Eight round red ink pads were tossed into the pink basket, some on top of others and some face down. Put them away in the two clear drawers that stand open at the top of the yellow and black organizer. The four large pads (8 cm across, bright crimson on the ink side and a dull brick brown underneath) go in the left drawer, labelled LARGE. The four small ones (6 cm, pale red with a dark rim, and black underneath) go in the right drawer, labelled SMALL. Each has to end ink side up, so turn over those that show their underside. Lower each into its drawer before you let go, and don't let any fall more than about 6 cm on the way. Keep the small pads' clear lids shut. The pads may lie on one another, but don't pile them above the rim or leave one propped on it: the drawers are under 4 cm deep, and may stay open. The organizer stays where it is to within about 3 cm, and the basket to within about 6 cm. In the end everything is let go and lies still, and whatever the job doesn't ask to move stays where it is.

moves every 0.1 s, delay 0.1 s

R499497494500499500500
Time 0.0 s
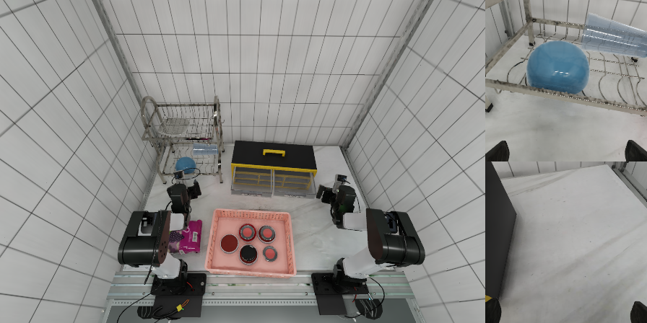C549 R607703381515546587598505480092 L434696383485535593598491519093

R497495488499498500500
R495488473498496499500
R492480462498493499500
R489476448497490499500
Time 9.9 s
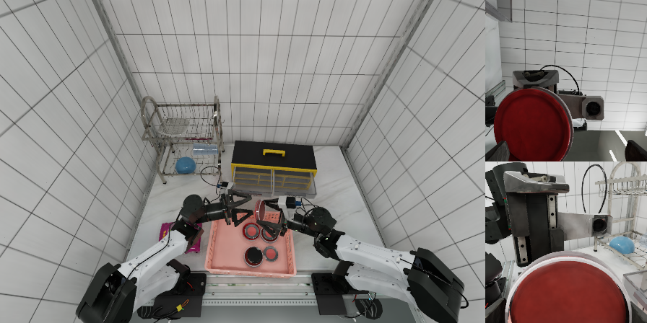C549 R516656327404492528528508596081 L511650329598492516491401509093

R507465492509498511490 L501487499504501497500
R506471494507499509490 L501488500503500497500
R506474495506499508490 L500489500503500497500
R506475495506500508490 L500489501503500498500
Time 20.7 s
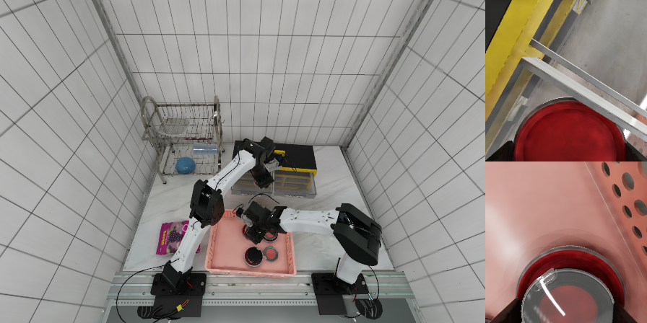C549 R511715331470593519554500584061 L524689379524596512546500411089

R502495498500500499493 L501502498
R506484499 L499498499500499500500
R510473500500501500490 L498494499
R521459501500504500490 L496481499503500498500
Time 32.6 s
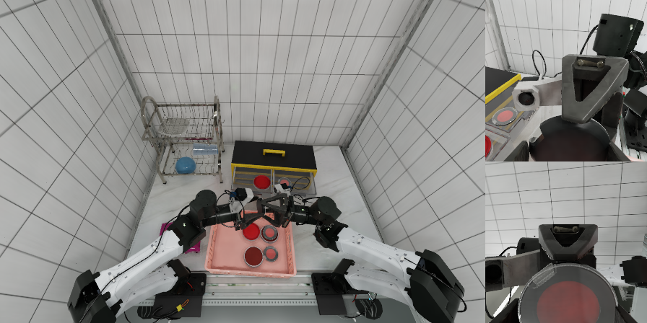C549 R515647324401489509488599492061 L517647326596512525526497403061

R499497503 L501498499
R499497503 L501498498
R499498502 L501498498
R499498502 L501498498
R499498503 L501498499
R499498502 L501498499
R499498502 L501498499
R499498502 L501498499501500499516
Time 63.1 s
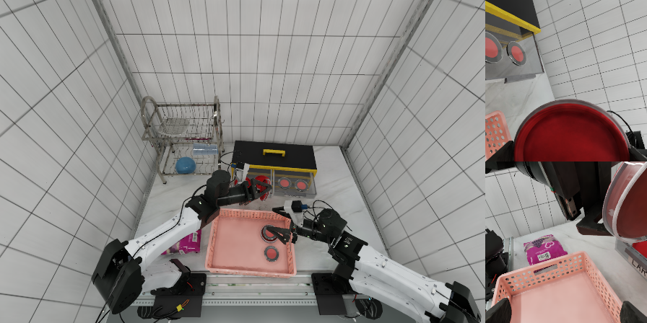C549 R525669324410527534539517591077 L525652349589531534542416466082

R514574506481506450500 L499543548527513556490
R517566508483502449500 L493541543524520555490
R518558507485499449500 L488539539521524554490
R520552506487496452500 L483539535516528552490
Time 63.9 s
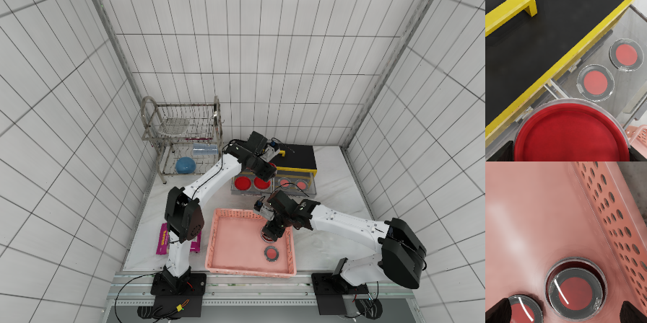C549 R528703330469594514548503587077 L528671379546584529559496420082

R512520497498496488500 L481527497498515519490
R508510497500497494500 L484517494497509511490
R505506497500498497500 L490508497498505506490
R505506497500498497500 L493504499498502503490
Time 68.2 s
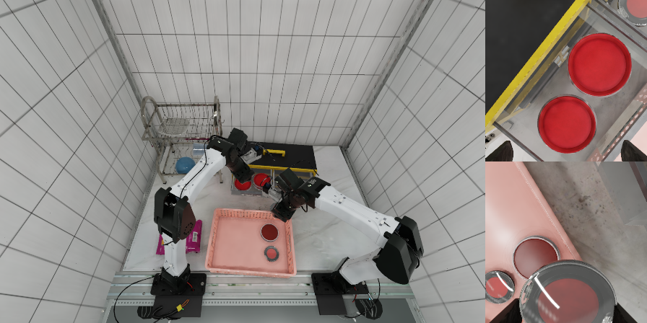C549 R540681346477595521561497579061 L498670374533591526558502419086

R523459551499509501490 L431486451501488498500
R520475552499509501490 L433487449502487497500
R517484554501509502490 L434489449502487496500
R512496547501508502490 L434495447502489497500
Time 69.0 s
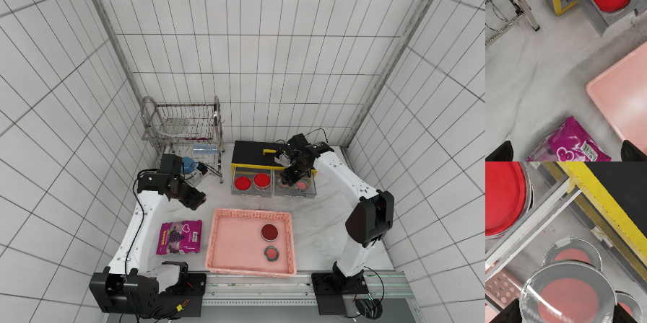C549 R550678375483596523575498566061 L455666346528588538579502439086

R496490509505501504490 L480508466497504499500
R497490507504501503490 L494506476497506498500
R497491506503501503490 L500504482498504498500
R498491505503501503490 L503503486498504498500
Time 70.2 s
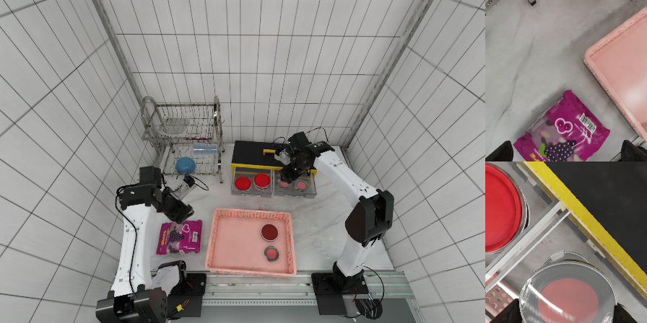C549 R549677378480594527576497565061 L448668335530589535577499437086

R500497499
R500498499
hold
hold
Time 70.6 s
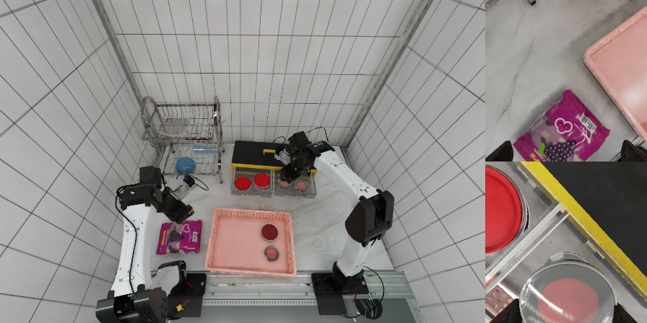C549 R549676378480594527576497565061 L448668335530589535577499437086

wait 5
R501502499
R501504498499500500490
R501510497497500499490
R502517496495500498490
R502524495494500498490
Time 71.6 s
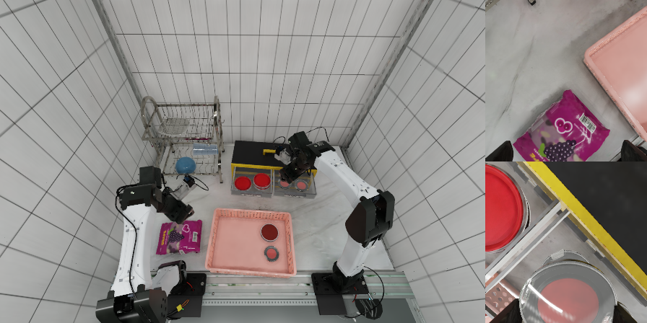C549 R549676378480594528576497565061 L448668335530589535577499437086

R502531493492500497490
R502533494491500497490
R501530497492500497490
R500527499493500498490
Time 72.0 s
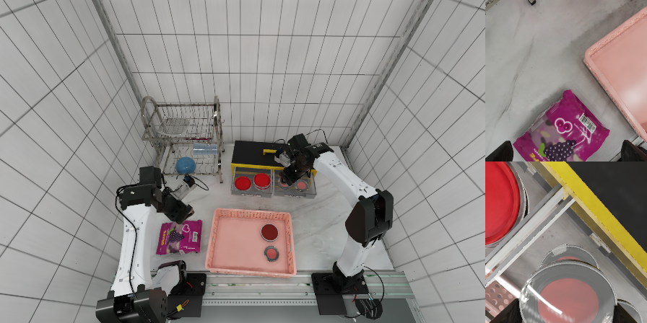C549 R550680377482595524576498565061 L448668335530589535577499437086

R500526499494500498490
R500522498494500498490
R500521498495500498490
R500520499495500498514
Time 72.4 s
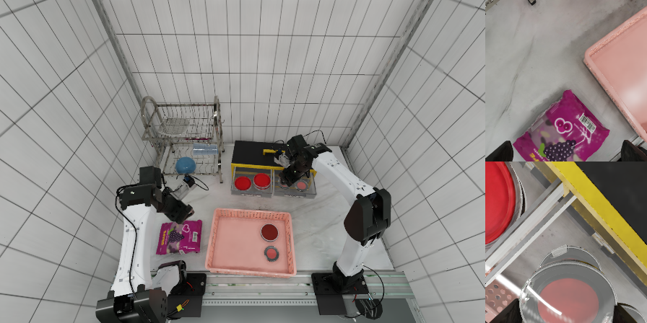C549 R550681377482596523576499565061 L448668335530589535578499437086

R500520499495500498509
R500518499496500499506
R500512499
R500501500
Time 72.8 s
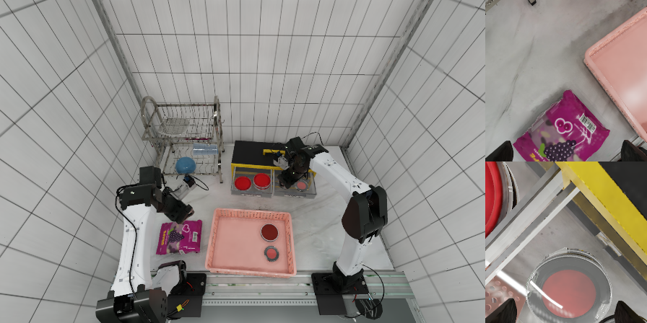C549 R550686376484597518576501565070 L448668336530589536578499437086

R499493502502500501500
R499483500505500502500
R499473499507501503500
R498464486508504504500
R497455475509506505500
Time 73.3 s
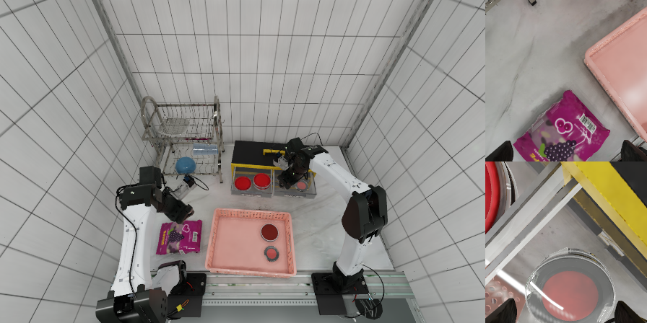C549 R550685376483597520577500564070 L448668336530589536578499437086

R494460455506511504500
R490469441502514503500
R486489430497519500522
R485501428494523499522
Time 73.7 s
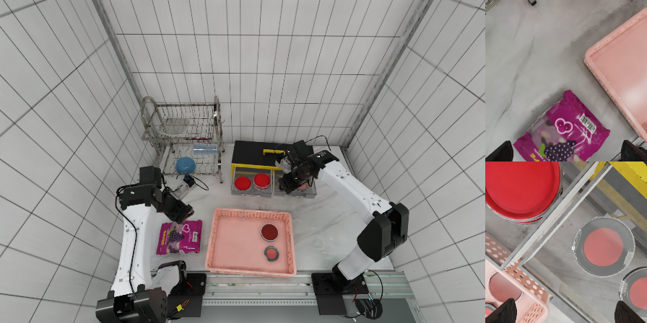C549 R545674359479594526582503557080 L448668336530589536578499437086

R483516434493527497512
R483524442494531496500
R484536455497533496500
R485543466500535496500
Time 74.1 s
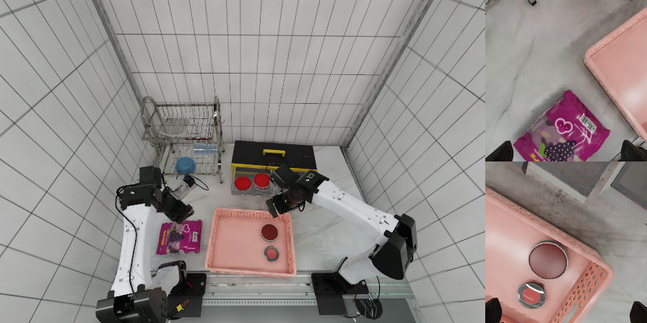C549 R537684337489598518592503538091 L448668336530589536578499437086

R487550482504533497500
R487556494506531499500
R489552503508526500500
R490544507509520501500
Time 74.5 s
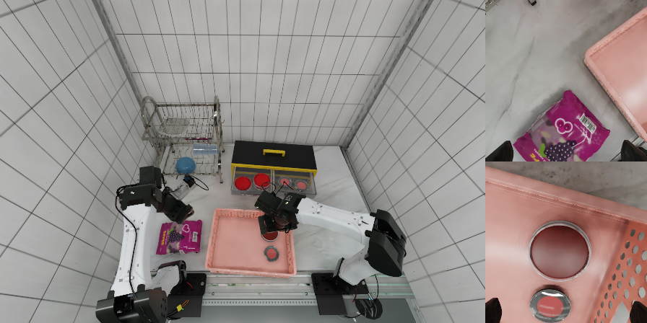C549 R534701329499598517599498515091 L448668336530589536578499437086

R490526510509513503500
R492515510509508503500
R495505509508505502500
R498500507506502500500
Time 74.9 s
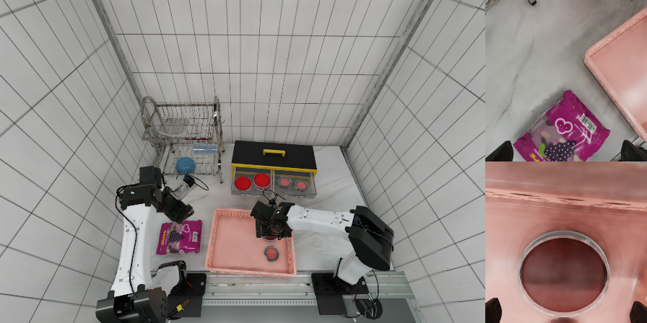C549 R532712329500598521600500501091 L448668336530589536578499437086

R501498506505501499500
R503498505504500497500
R504498504504500497500
R504498503504500497500
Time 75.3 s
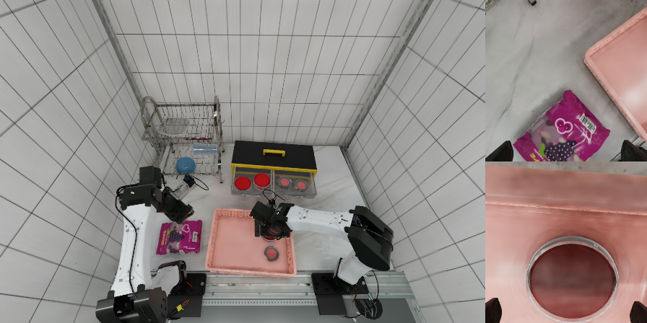C549 R531712330499597523600501500091 L448668336530589536578499437086

R504498503503500497500
R503499501
R502499500
hold
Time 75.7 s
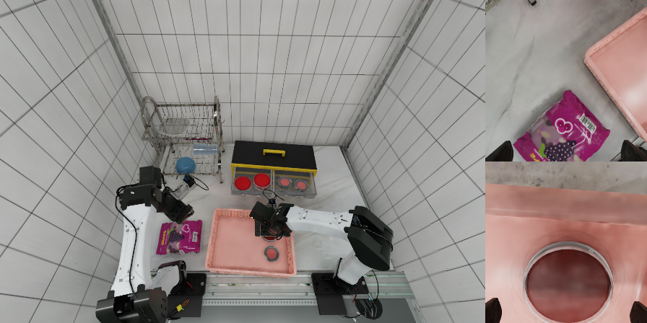C549 R531711331500597525600500500091 L448668336530589536578499437086

hold
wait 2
R499503500 L501500500501499499500
R499506500 L502499500501498498500
R499513499 L506498499502496496500
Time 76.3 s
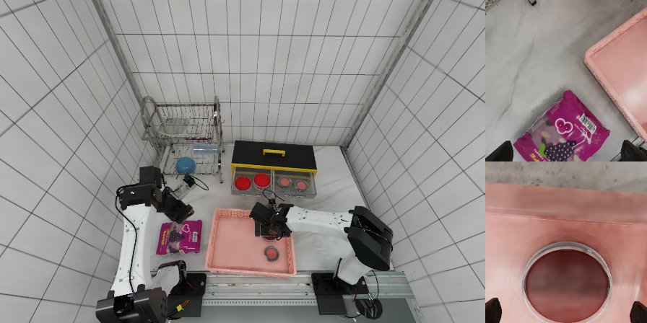C549 R532711331501597526600499500091 L448668336530588536578499437086

R499519499 L510496499504494493500
R499523499 L514494498505491490500
R498522500 L518491499506490488500
R497515501 L519490501506489486500
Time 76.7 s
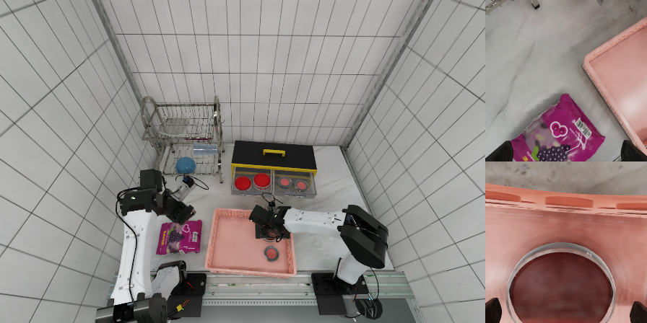C549 R533718330503597524600497500091 L451668335532585541582497443086

R496510501 L520490502506489485500
R498508499 L519490502505489484493
R500508497 L519490502505489483493
R501507496 L519489503505490482509
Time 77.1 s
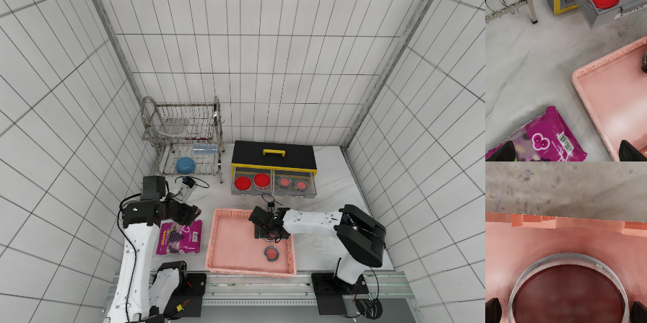C549 R531718331501596527600499499091 L456666334538579549587488452080

R501507496 L519489503505490482512
R501507495497499500482 L519488503504491481507
R501507496497499500482 L519487504504492481500
R502507495497499500490 L520486504503492479500
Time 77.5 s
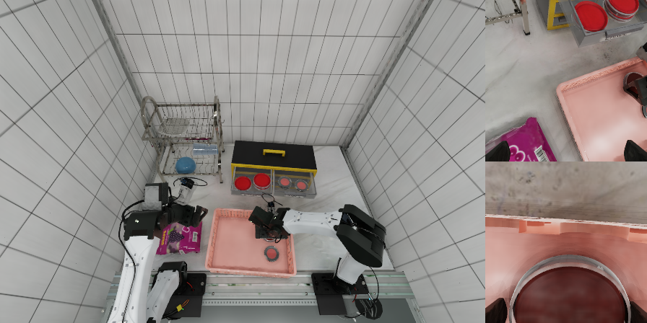C549 R531718332501596528600499499081 L462664333545570555588475459091

R502506495497499500493 L522486503503493478500
R502501495497499500493 L527484502502493473500
R502496495497499500493 L531482503501493469500
R501483495497499502490 L537479502499495462500
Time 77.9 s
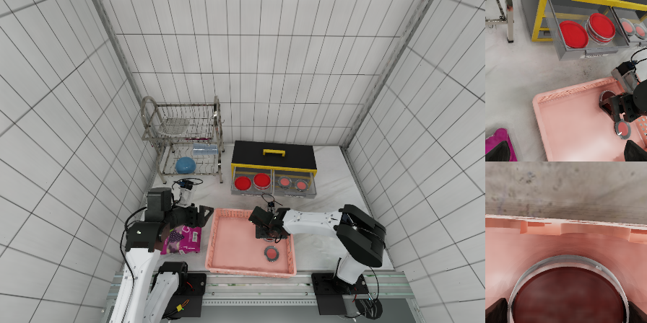C549 R531718332501596528600499499081 L469663332556559558582456465091

R499469495498498504490 L541475503497496456500
R497452495500493512490 L543471503493500453500
R491436498503489521504 L545467502490503452500
R486428500509482532500 L544463502488508454500
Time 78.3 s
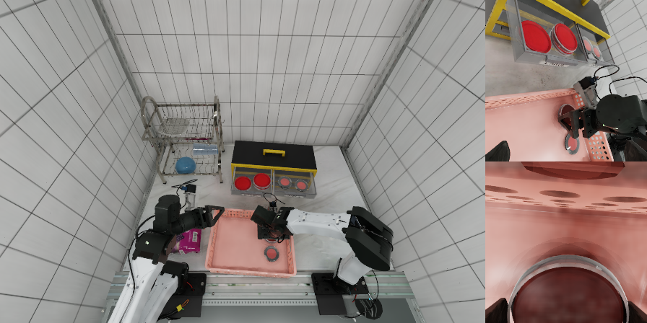C549 R531709329493596526600506504081 L482662331575538554558423473091

R487431499513476536490 L543460499487511455500
R485435497519471538490 L541459498486514458500
R477431498525468540490 L540460497485517461500
R470424500533467540504 L539459494485519466500
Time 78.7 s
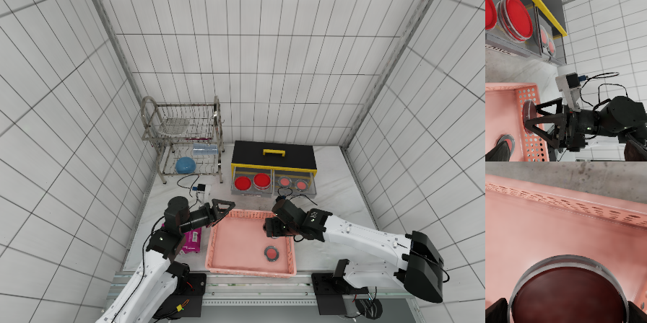C549 R531692327455584532589537527081 L496659331591515538521403488091

R468417501538467540500 L538458492487520469500
R468414501544468538490 L533458489491518474500
R470412501548470537490 L529462489494516479500
R473411499553472536490 L520465489499510484500
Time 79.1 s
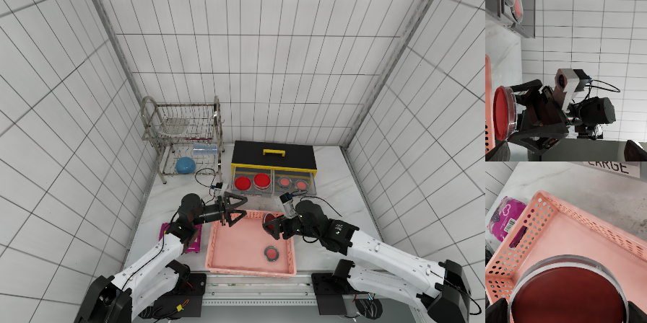C549 R525677326423553536562548562081 L508655330598499519498400508091

R477409498557475535504 L515470492502506488500
R481410496557478532500 L507473495505502491500
R485411494556482530490 L502478500506500494500
R490421493548486526490 L500481503506498495500
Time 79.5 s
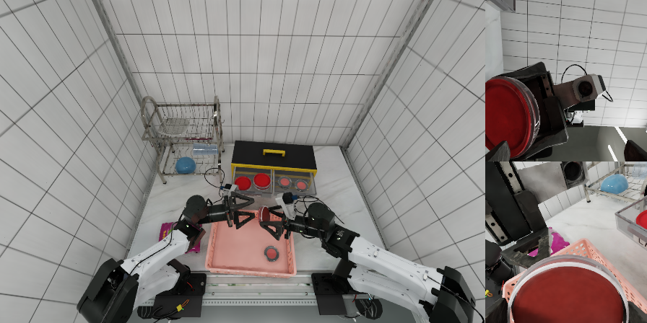C549 R519663327407517532536529589081 L512652327599493512492401511091

R495433493540490522490 L500483503505498496500
R500446493529493517504 L500483503505498496500
R503456493522496513500 L499484503505498496500
R504465494516497510490 L499486503505498497500
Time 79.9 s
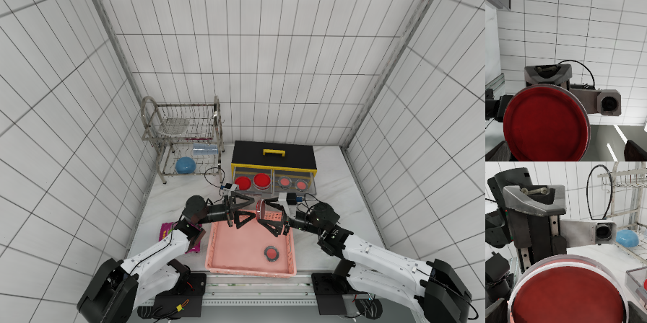C549 R517653326404498527526511596081 L512650327599491512490401509091

R504472495512498508490 L500490502503498498500
R505475496510499507490 L500495501
R505476497510500507504 L500498501
R504478497508500506500
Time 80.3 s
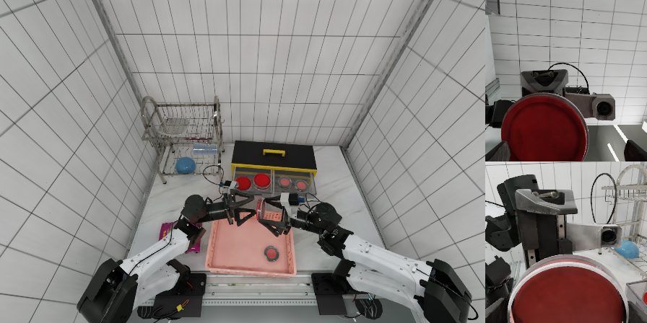C549 R517650326403494525525507597081 L512647328598489514488401507091

R503483498506500505490
R502490499504500503490
R501495500
R500498500500500500504
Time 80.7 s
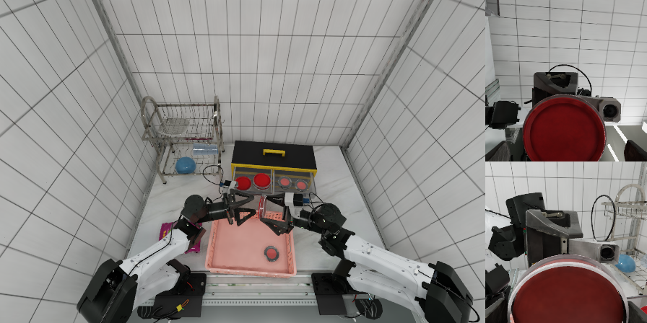C549 R518646325404488524524502597081 L512647328598489514488401507091

hold
R500500501499500500490
hold
hold
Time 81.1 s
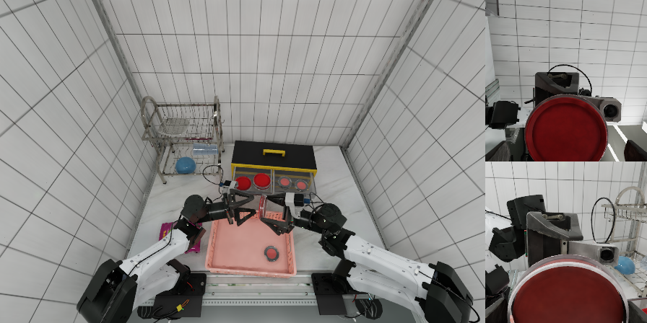C549 R518646325404488524524502597081 L512647328598489514488401507091

R499501501499500499504
hold
R499501501499500499490 L502501499
L504501498
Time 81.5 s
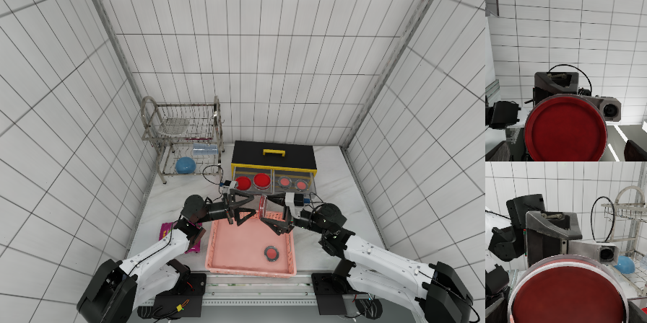C549 R518646325404489525524502597081 L512647328598489514488401506091

L508501498
R500499500500500500504 L511500498
L513500499
R500499500500500500490 L514501501
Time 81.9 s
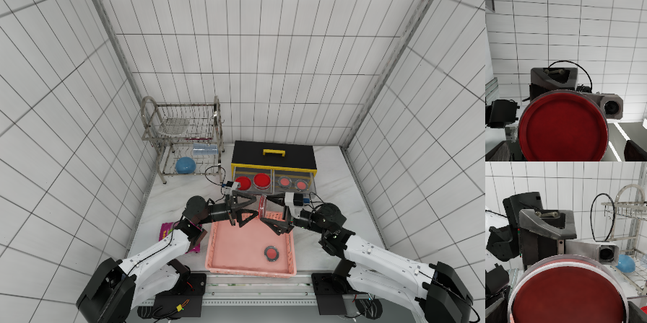C549 R518646325404489525524502597081 L515646326599488512487401505091

L514503502
L514504502
R499498498500499501504 L514503498
R497498495 L514503496499503501500
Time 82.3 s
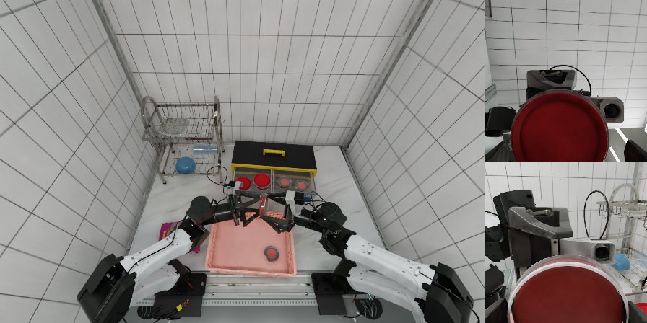C549 R519646327405490528528503596081 L517646328598488518487401504091

R496499493501497501490 L512503494499504501500
R495499491501496501490 L511503491498506501500
R494498490501495501490 L510501489498507501482
R494498490501495501504 L509501488499507501482
